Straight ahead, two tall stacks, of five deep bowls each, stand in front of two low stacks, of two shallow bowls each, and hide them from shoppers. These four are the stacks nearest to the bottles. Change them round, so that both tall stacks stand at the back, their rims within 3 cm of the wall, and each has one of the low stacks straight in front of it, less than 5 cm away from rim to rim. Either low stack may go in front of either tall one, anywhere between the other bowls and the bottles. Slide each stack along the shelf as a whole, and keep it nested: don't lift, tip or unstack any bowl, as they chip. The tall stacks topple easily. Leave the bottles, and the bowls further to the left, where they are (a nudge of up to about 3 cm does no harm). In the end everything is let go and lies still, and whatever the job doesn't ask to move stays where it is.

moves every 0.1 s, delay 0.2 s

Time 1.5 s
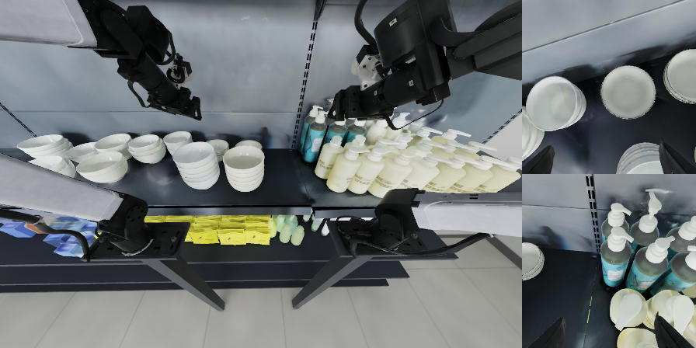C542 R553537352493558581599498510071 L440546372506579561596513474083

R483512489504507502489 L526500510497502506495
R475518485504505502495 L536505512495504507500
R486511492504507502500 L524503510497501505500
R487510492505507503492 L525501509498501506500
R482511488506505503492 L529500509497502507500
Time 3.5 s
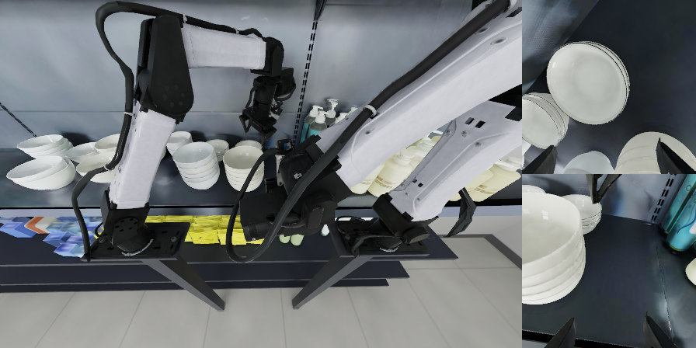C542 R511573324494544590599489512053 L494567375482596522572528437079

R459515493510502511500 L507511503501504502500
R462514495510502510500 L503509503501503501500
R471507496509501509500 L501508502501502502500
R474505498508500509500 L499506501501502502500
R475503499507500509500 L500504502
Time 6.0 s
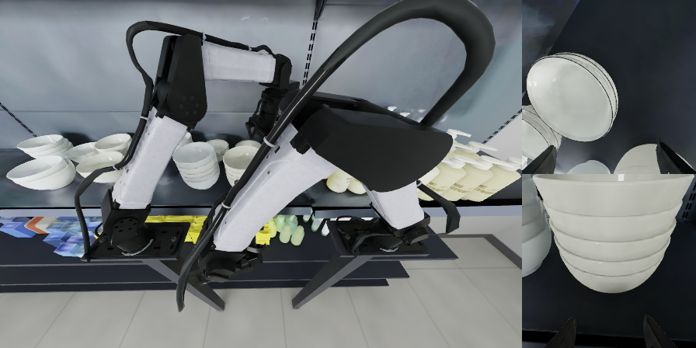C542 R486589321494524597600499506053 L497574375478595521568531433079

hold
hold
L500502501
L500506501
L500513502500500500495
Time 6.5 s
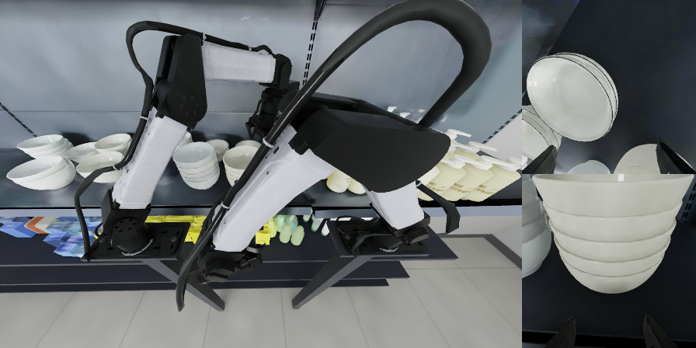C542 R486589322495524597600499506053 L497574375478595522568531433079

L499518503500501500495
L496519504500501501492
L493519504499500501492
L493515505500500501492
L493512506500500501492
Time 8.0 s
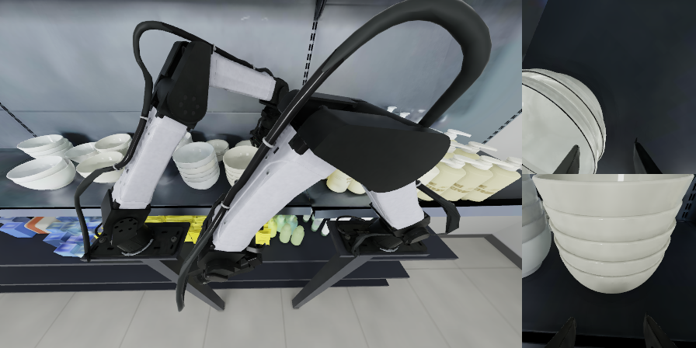C542 R486589322495524597600499506053 L497586376479595522566530431040

L499498502500500500492
L501498501501500500492
L501498501501500500492
L501498501501500500492
L501498501501500500492
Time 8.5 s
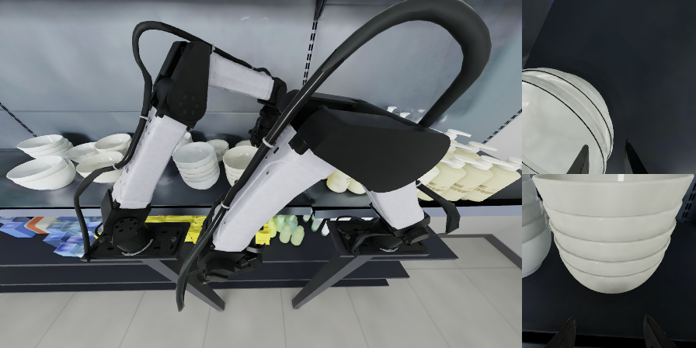C542 R486589322495524597600499506053 L496586377479595522567530432025

L501498501501500499492
L501498501501500499492
L501498500500500500494
L501499500500500499495
L502499500500500499495
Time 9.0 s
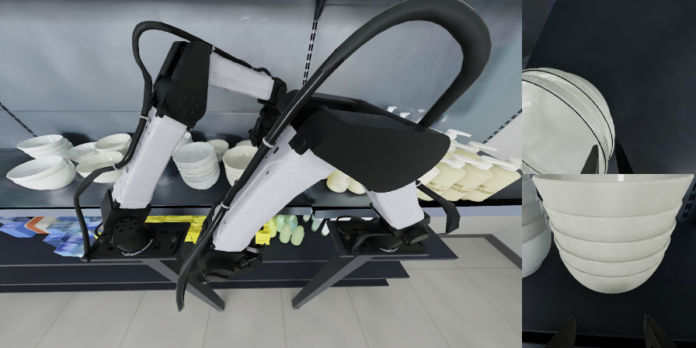C542 R486589322495524597600499506053 L495586378478595522566531432009

L501500498499500499495
L502501498
L502501497
L502501498
L502501498499500499506
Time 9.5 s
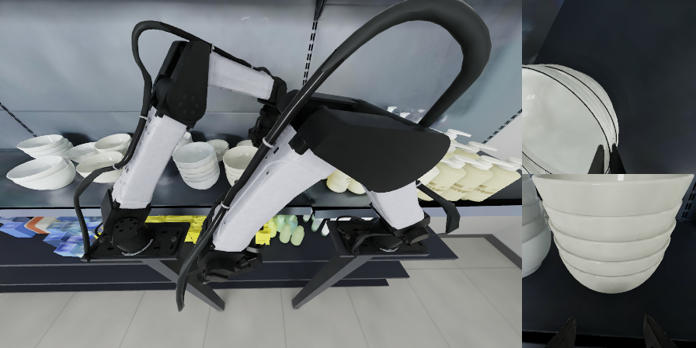C542 R486589322495524597600499506053 L495585378477595524566533433003

L504501497
L505500496
L510499494499502499500
L514498492499503499500
L519498489499505499500
L524499486500507500500
L528502481500509501500
L529506478500510501500
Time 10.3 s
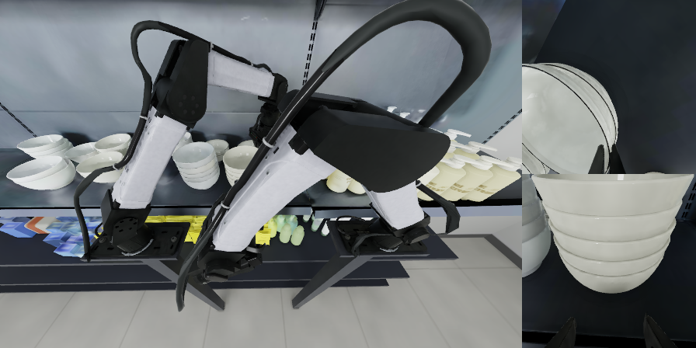C542 R486589322495524597600499506053 L498583377480595523566530432002

L526507479501511503500
L522508480501511504500
L520508480502512504500
L520508479502512504500
L519508478502513504500
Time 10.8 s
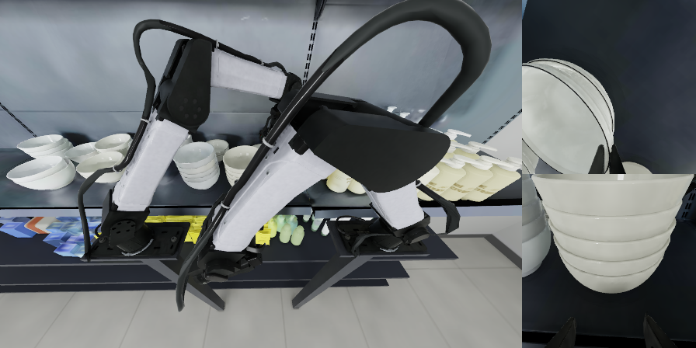C542 R486589322495524597600499506053 L508582368485596523559527424002

L518508477502514504500
L516508476502515504500
L513508474502515505500
L513507471501515504500
L515506468500516503500
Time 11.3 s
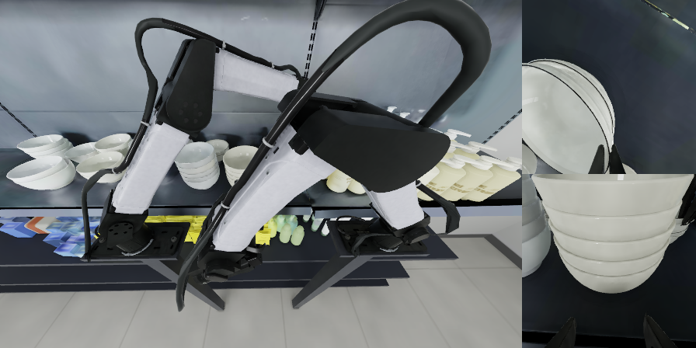C542 R486589322495524597600499506053 L515583361488596527546530416002

L515506467500517502500
L514505467500517502500
L513505466499517503500
L513505467499517503500
L513505467500517502500
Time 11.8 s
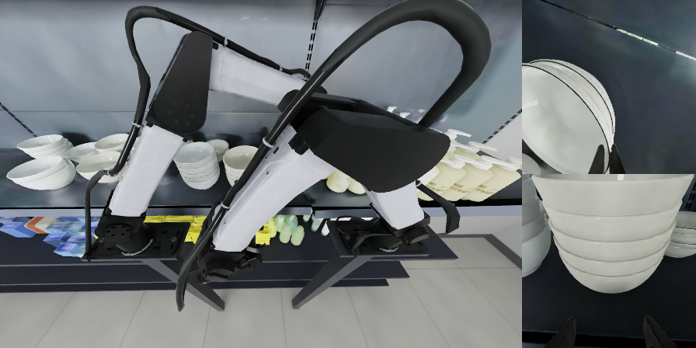C542 R486589322495524597600499506053 L521583350493595530529531409002

L512505467500517502500
L508505474499513502500
L507505477499511502500
L506505480500510502500
L506505479500510502500
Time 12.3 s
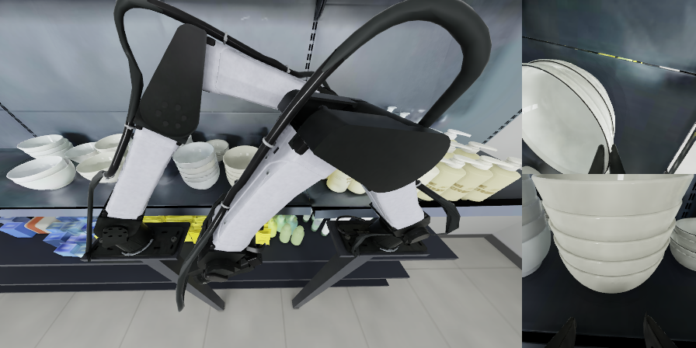C542 R486589322495524597600499506053 L526583342497595531515531406002

L505505480500510502500
L504505482500509502500
L503505483500508502500
L503505483500508502500
L503505484500507502500
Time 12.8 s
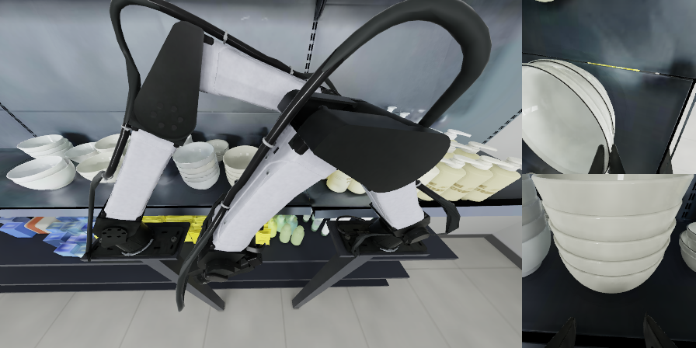C542 R486589322495524597600499506053 L528583338500595532507532405002

L502505484500507502500
L502505485500507502500
L501505487500506502500
L500505489500505502500
L500505490500504502500
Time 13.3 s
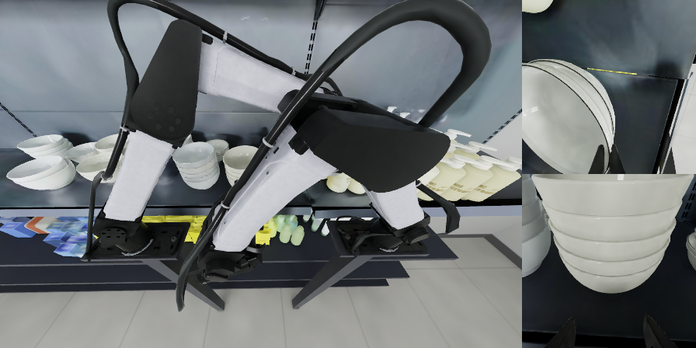C542 R486589322495524597600499506053 L529583335501595532502532405002

L500505490500504502500
L500505491500503502500
L499504494
L498504497
L498504499
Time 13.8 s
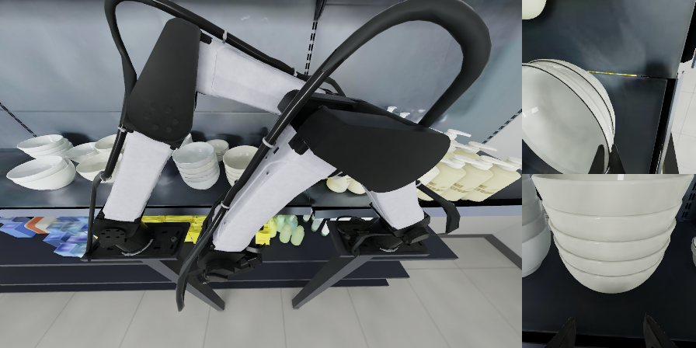C542 R486589322495524597600499506053 L530583333501595532499532405002

L498504499
L498504499
L498504499
L498503499
L498503499
L499503499
L499503499
L499503499
L499503499
L499503499
L499503499
L499503499
L499503499
L500503499
L499502499
L500503499499500500540
L500502499499500500540
L502497504501500499523
